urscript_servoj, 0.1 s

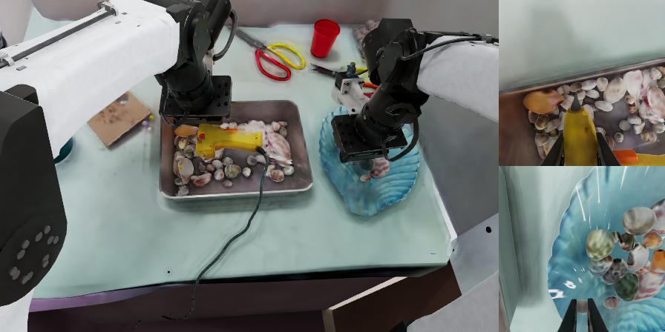R joints -7 101 67 -52 -2 -9, 324 -262 55, 8 3 -100, 4 -100 -3, 12. L joints -31 127 107 -56 5 -19, 411 -31 73, 16 -20 -97, -23 -96 16, 30. Camera 56 -1 558, 47 -15 -87, -17 -98 8
servoj([-0.1192, 1.7560, 1.1679, -0.9042, -0.0343, -0.1529]) # right
rq_move(223) # right
servoj([-0.5366, 2.2088, 1.8595, -0.9799, 0.0955, -0.3343]) # left
rq_move(174) # left

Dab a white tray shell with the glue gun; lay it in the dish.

servoj([-0.1316, 1.7507, 1.1521, -0.8736, -0.0154, -0.1387]) # right
rq_move(230) # right
servoj([-0.5489, 2.2325, 1.8741, -1.0952, 0.0853, -0.3551]) # left
rq_move(203) # left
